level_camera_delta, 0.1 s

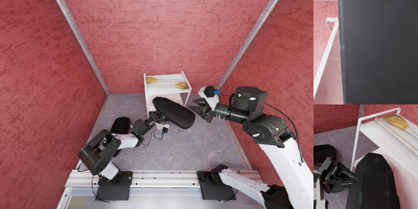R 173 358 298, -72 36 59, 56 -20 80, 33. L 46 548 390, 74 -18 65, 13 98 12, 24. Camera 797, 1 77 64, 100 -1 0

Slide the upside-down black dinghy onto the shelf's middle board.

R500500500500500500501 L471500531500496501476
